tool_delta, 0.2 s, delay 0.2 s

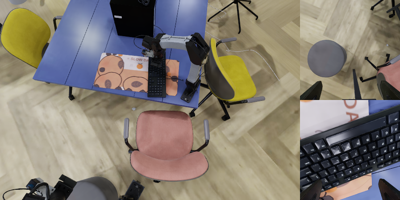R 62 1004 667, 9 98 18, 31 -20 93, 89. L -380 778 -111, -40 89 24, 53 1 85, 92. Camera 1074, 0 94 34, 100 0 0

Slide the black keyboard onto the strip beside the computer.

R477468492504516454499 L500500500500500500500
